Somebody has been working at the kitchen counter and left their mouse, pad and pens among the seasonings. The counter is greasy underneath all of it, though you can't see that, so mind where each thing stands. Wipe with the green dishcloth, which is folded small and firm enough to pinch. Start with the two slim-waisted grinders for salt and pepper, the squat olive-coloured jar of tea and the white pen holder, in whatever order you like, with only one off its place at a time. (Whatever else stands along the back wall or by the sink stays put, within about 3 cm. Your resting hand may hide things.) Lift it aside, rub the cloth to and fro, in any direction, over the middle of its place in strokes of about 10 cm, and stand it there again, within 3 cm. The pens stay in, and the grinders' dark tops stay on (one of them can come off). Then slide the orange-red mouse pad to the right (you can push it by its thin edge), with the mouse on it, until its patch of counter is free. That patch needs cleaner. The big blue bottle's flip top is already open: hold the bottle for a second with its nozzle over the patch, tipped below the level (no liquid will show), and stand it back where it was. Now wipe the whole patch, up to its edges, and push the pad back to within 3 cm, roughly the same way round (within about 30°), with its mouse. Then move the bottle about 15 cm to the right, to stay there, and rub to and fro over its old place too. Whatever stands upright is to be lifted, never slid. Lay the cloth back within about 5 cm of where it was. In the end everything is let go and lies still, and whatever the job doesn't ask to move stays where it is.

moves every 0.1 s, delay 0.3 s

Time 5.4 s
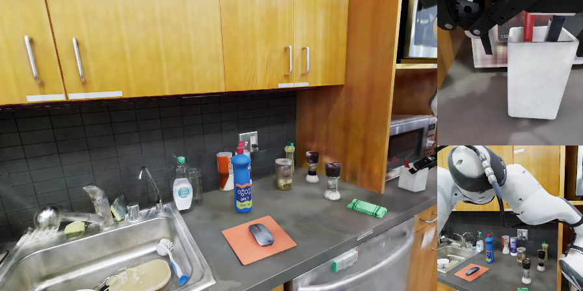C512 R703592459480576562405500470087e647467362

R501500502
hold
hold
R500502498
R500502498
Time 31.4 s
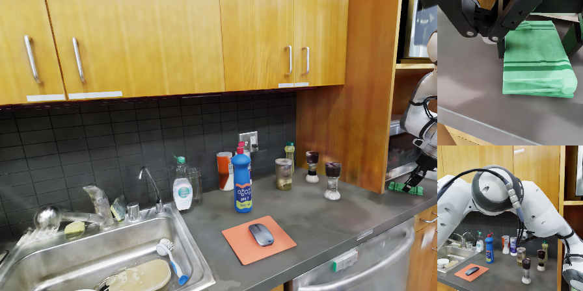C512 R694610458471590532427501432062e652477369

R490496486
R491497487
R492497488
R500500500500500500490
R500500500
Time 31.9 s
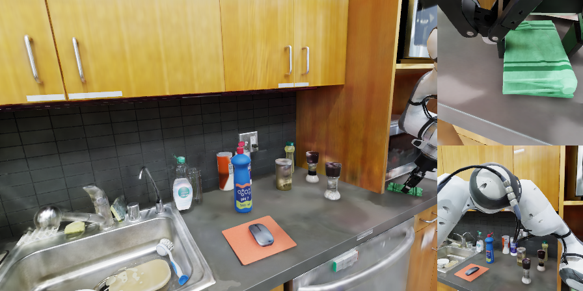C512 R691610456471590531427500431062e651475368

hold
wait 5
R501492501
R501485501
R501477498
R502470495500499500490
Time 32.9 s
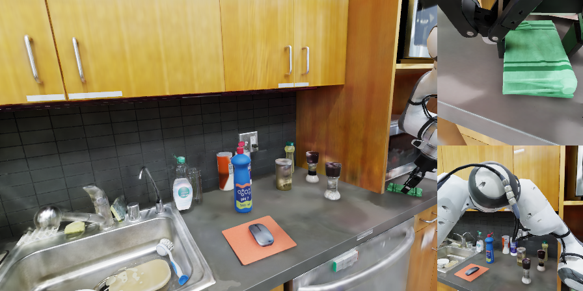C512 R691610455471590531427500431062e651474368

R500470478500495501490
R498474462500492503490
R487479448500489504490
R477482442501488504490
R455483443501488504490
R436483447502489505490
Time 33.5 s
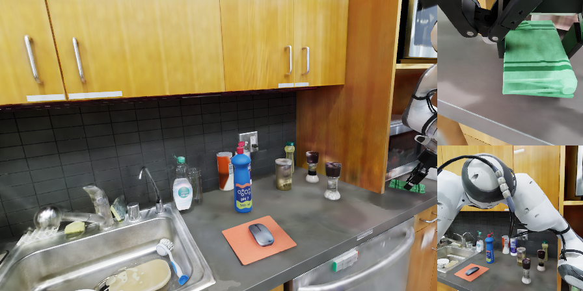C512 R691605452470590532429501429062e650470364

R419482455502489505490
R412482461502490503490
R413485472501489499490
R417487480500488496490
R434491491499488494490
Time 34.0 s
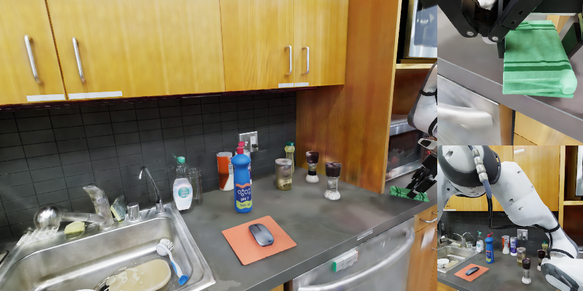C512 R677604435461588528439498421062e647462356

R449494499499489493490
R472503502499494495490
R489511502499497496490
R500515501
R505517502
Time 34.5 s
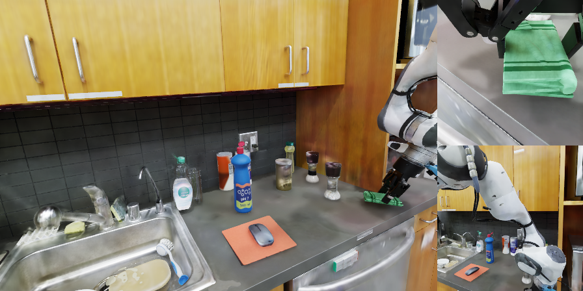C512 R645604430460589520454500411062e637456351

R504512504
R503506507
R502500510
R502497511
R502497511
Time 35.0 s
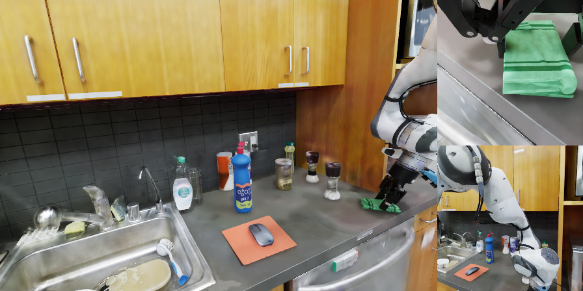C512 R643609427462591518456499410062e636458354

R502498509
R502499506
R502500503
hold
hold
